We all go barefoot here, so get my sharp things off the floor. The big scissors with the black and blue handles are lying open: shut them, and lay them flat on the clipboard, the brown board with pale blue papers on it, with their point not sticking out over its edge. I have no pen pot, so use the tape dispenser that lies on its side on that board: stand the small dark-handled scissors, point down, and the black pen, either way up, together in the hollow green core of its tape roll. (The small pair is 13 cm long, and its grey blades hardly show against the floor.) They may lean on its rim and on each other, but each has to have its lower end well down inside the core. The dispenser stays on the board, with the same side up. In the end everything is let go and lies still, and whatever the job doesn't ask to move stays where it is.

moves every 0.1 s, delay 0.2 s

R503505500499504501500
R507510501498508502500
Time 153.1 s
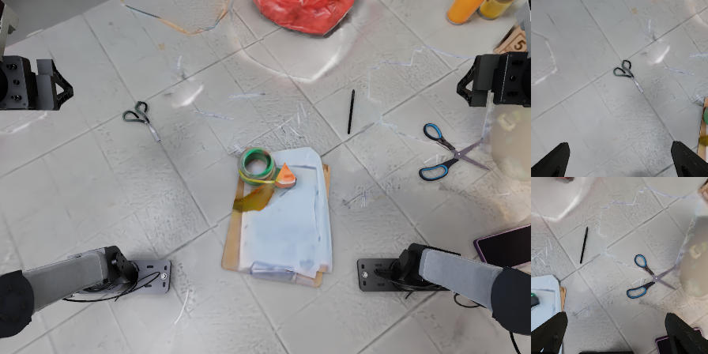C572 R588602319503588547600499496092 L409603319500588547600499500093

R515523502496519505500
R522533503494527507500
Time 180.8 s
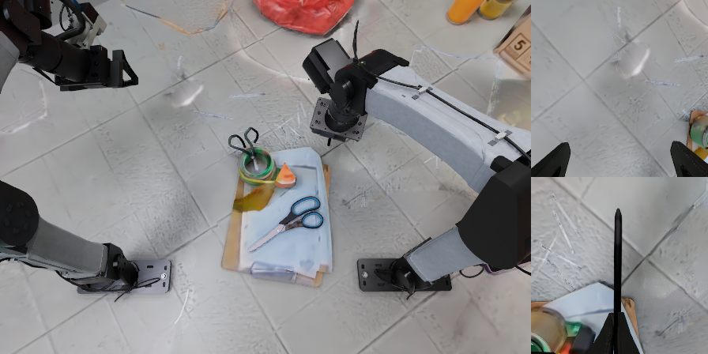C572 R536653326506598518595499470005 L422632345524592532597478490092

R421464460485517521500
R420468458484517521500
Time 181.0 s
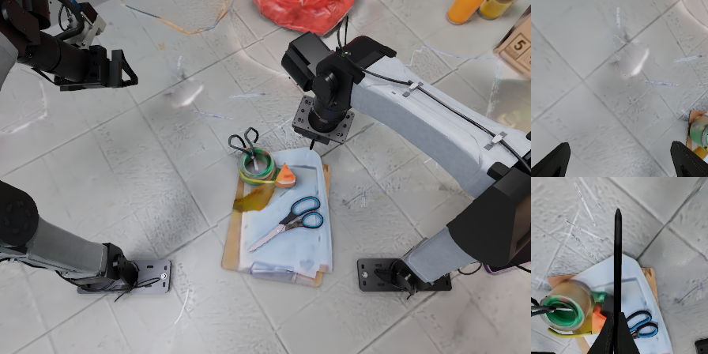C572 R526646319500600510593504463005 L422632345525591532597477489092

R421472455483516521500
R430480458483515520500
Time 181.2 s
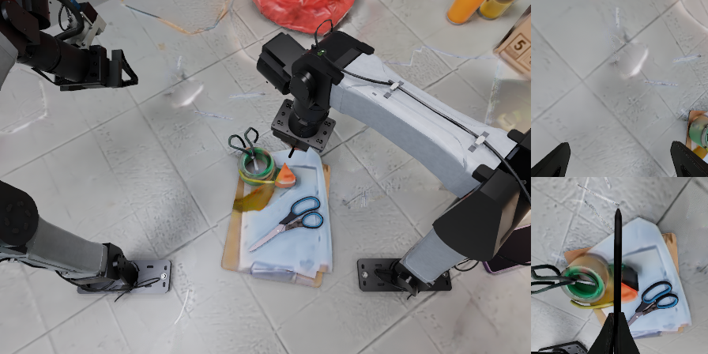C572 R511641311491600498589507455005 L422631345526591532597477489092

R439486461484514518500
R454490473488511514500
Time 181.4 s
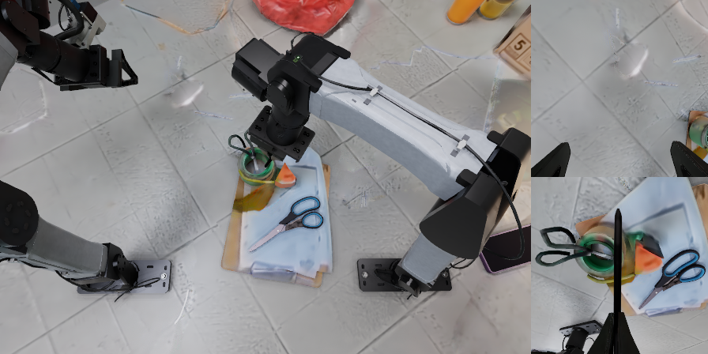C572 R503639305485599493586509450006 L422631345526591532597477489092

R465492481491508511500
R478492490495505508500
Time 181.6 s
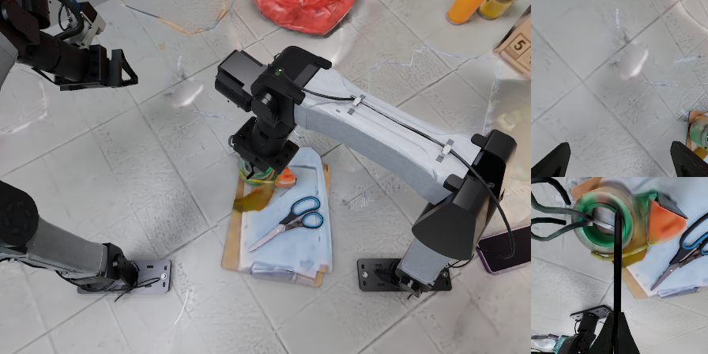C572 R492640297476596483581509442006 L422631345526591532597477489092

R486490495498503507500
R490490497500501505500
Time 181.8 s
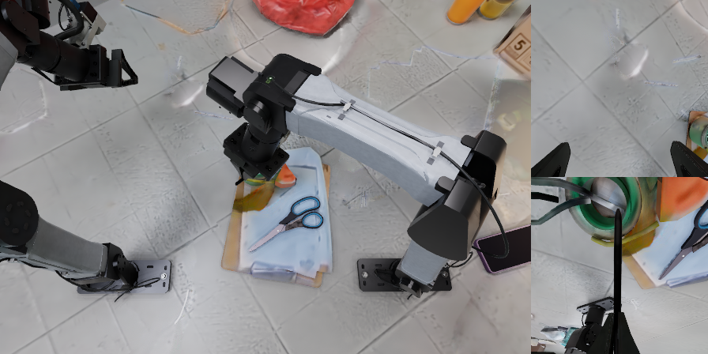C572 R488640295473594479578509438006 L422631345526591532597477489092

R492490497501500505500
R492491498502500504500
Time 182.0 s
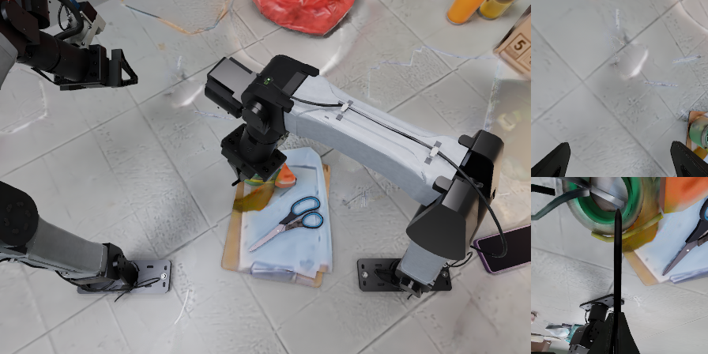C572 R487640294471593478576508436006 L422631345526591532597477489092

R493491498502499504500
R495491498502499504500
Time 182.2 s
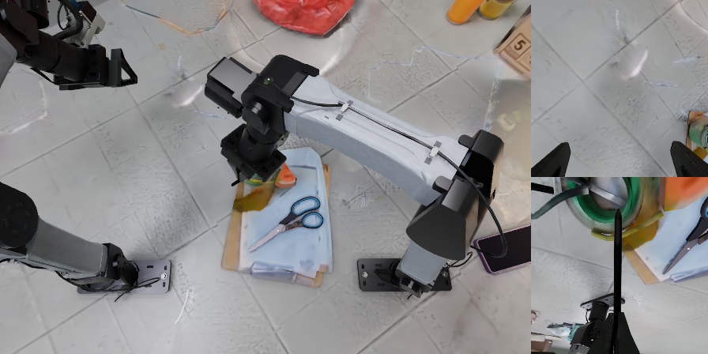C572 R487640294470593477576509436006 L422631345526591533597477489092

R496492500502499503500
R498492500502500502500
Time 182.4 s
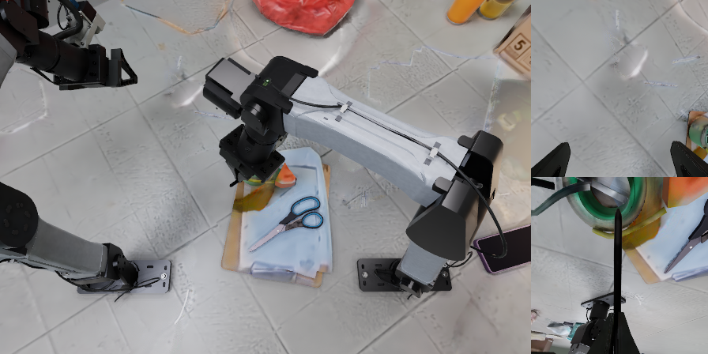C572 R486640294470593477576509436006 L422631345526591533597477489092

R499493500
R499493500
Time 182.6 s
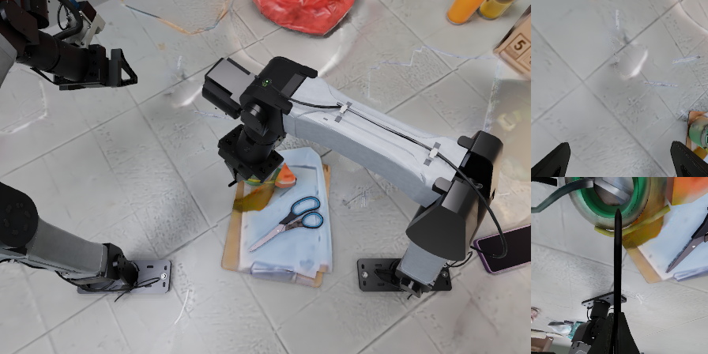C572 R486640294469592477576510436006 L422631345526591533597477489092

R500493501
R500493501
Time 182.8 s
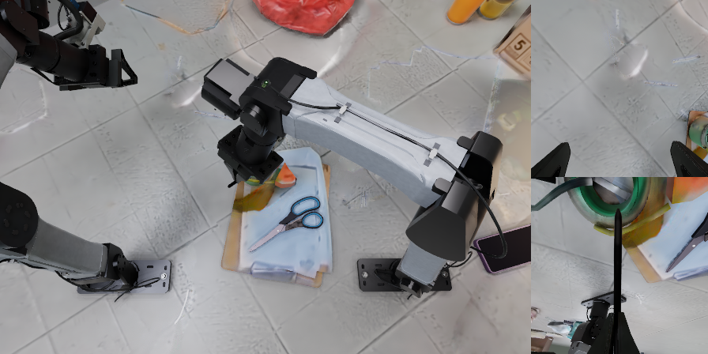C572 R486640293469592477576510436006 L422631345526591533597477489092

R500494502
R499496501
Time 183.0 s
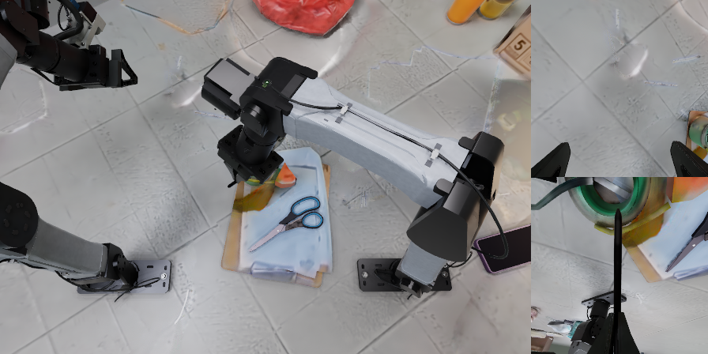C572 R486639293469592478576510436006 L422631345526591533597477489092

R499498502
R499499502
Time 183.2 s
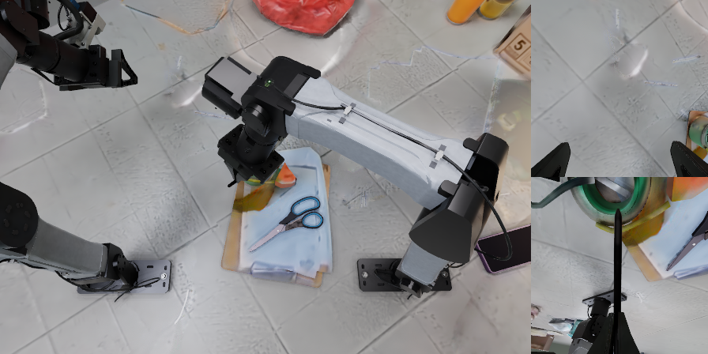C572 R486638293468592478576511436006 L422631345526591533597477489092

hold
hold
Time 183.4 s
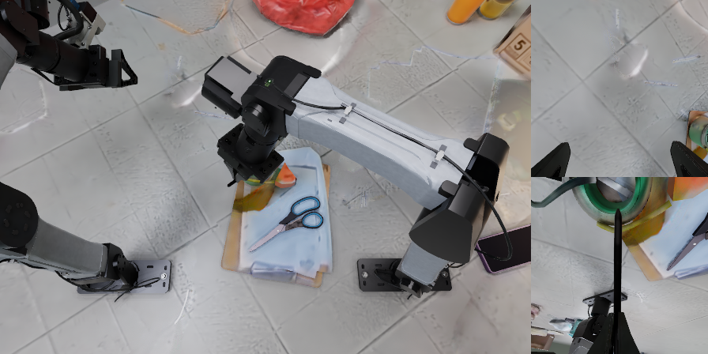C572 R485638293468592478576512436006 L422631345526591533597477489092

hold
hold
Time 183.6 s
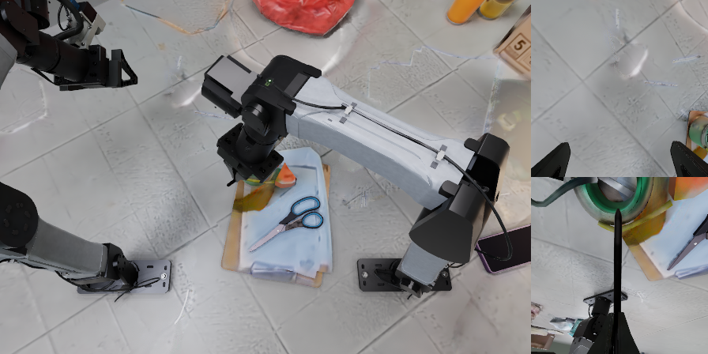C572 R485638293467592479576512436006 L422631345526591533597477489092

R501503501
R502505503499501500500
R503509506497502499500
R506513508496503498500
R506518509495503497500
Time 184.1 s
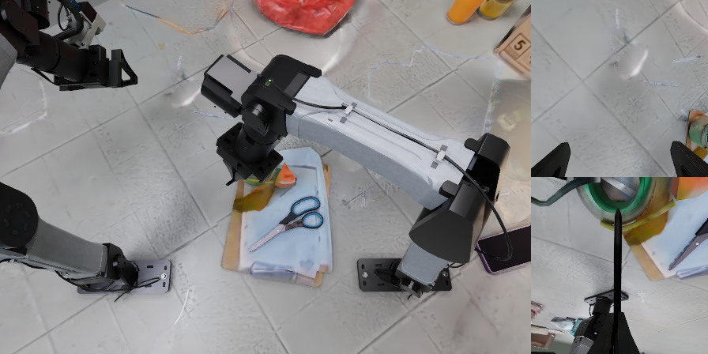C572 R485637294467592479576513436006 L422631345526591533597477489092

R507523511493503497500
R507528510492503497500
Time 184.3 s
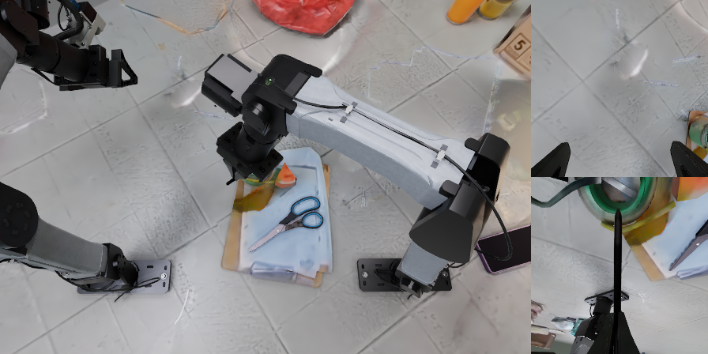C572 R485637294467592479575513436006 L422631345526591533597477489092

R507533509491502496500
R508536507490502495500
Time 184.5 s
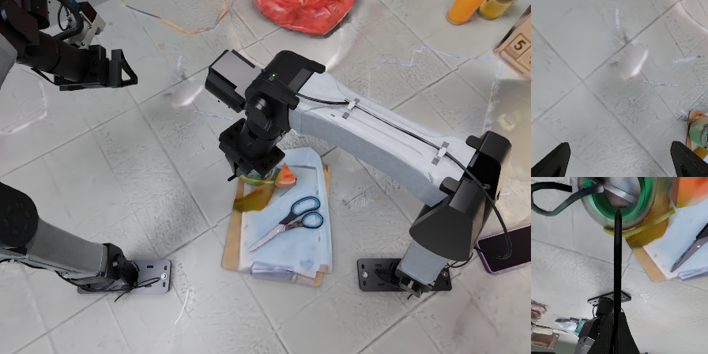C572 R486638296466592480574513434006 L422631345526591533597477489092

R508536506490501495500
R508531504491501495500
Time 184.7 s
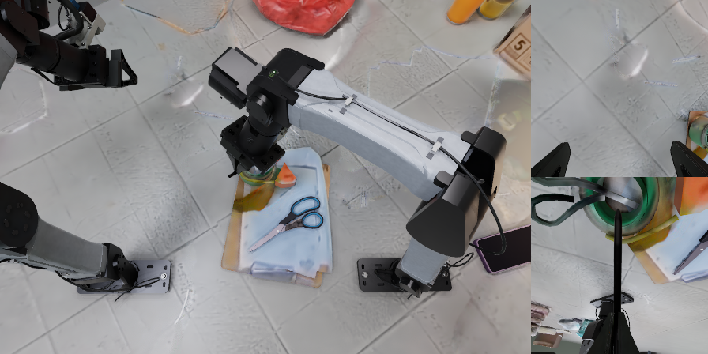C572 R486640298465591479573512433006 L422631345526591533597477489092

R508529503491500496500
R507528502492500496500
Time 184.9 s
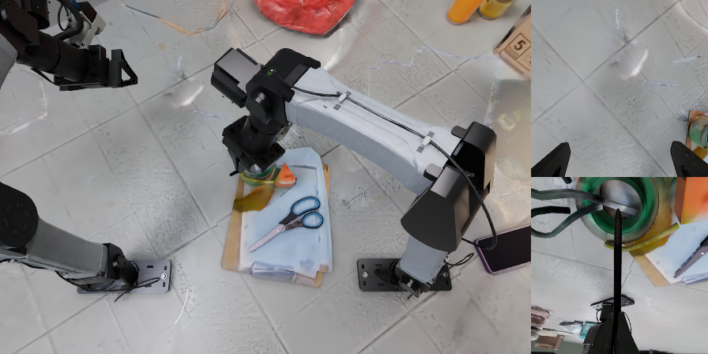C572 R486642300466591477572509431006 L422631345526591533597477489092

R507528502492500496500
R507528502492501496500
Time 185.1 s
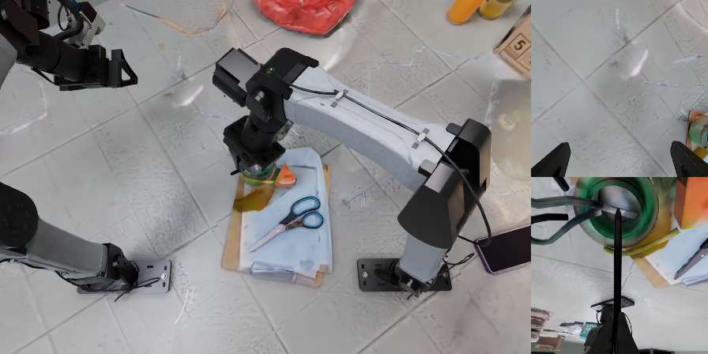C572 R486644300466591476572508431006 L422631345526591533597477489092

R507527502492501496500
R508528502492501496500
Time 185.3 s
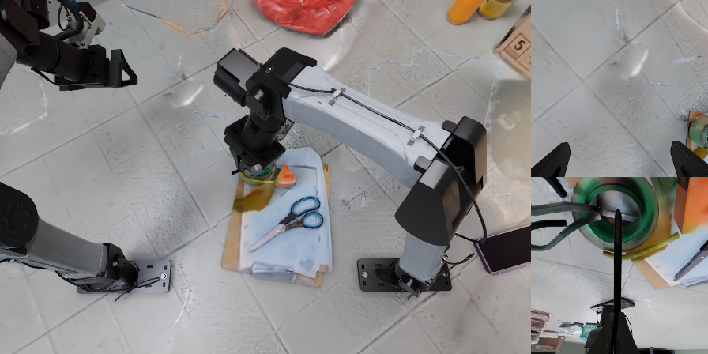C572 R487645301467591475572507431006 L422631345525591533597477489092

R508527501492500496500
R507524500493500497500
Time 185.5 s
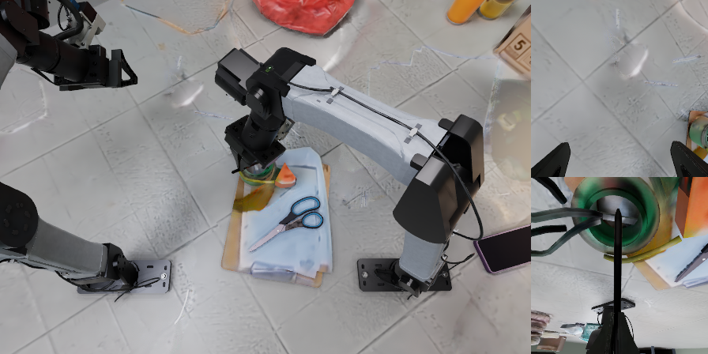C572 R487646302467591474571506430006 L422631345525591533597477489092

R507522499493500497500
R507521498494500497500
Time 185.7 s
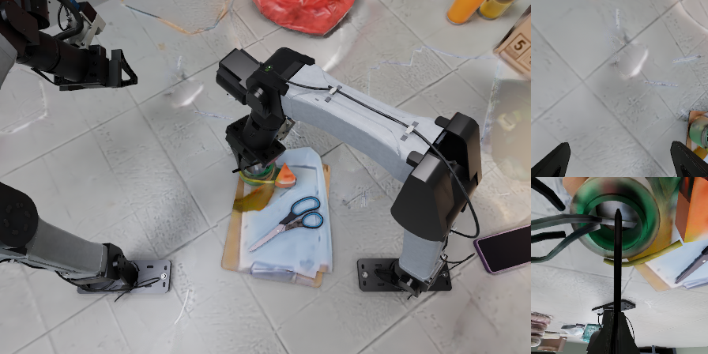C572 R487647302467590473571505430006 L422631345525591533597477489092

R507521498494500496500
R507521497494500496500
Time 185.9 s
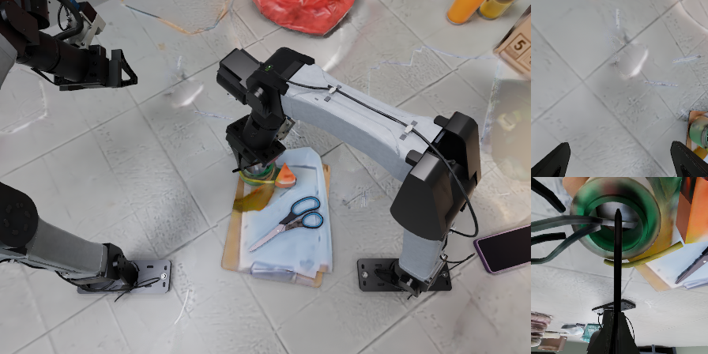C572 R487647302467590473571505430006 L422631345525591533597477489092

R506517498495500497500
R504510498497500498500
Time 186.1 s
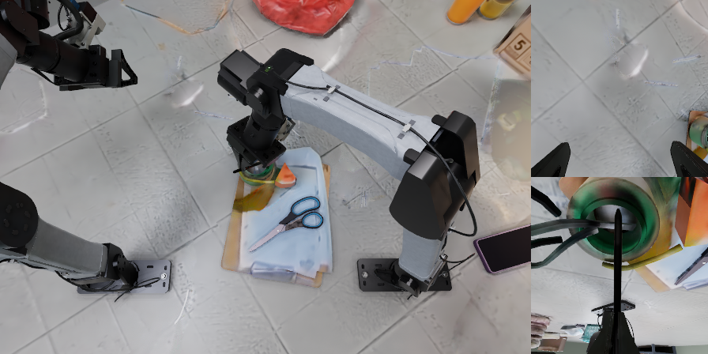C572 R487648302467590472571504430006 L422631345525591533597477489092

R501504499
hold
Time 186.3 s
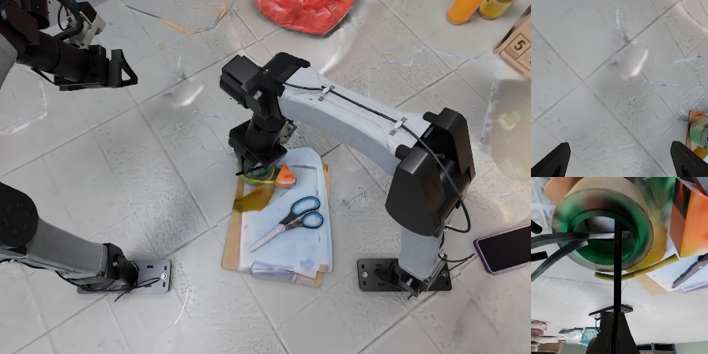C572 R489652302469590469571500430006 L422631345525591533597477489092

hold
R500501500500500500531
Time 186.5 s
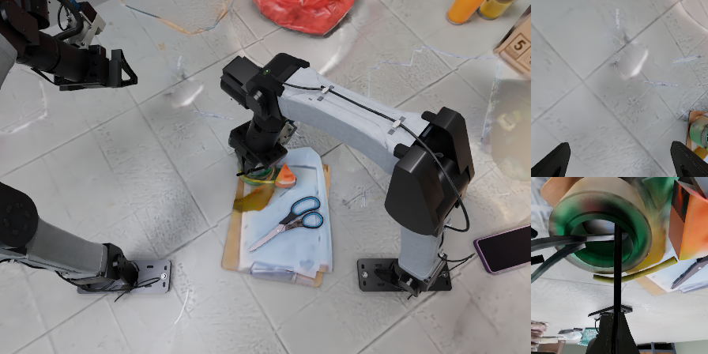C572 R489652302469590469571500430006 L422631345525591533597477489092

R500500500500500500531
R500497501500500500516
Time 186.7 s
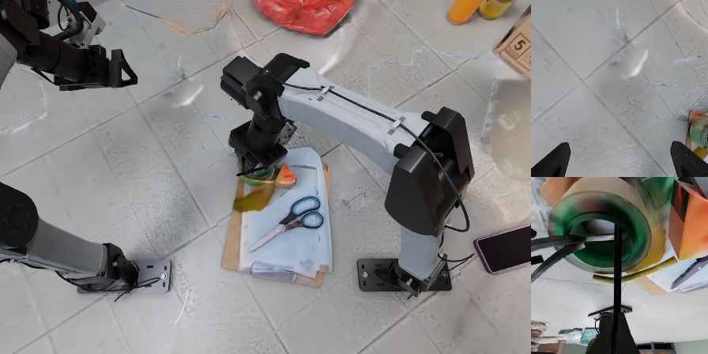C572 R489652302469590469571499430006 L422631345525591533597477489092

R501495501
R502487503
